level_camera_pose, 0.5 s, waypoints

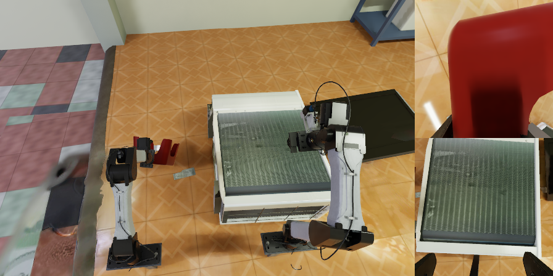R 323 666 433, -5 86 51, 99 0 10, 92. L -365 1125 623, -16 89 44, 11 -42 90, 54. Camera 1319, -2 83 56, 100 2 0
R581666358495586551599500510092 L409781406484589544511458590054

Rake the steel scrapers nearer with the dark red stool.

L403783425477580555502444583015
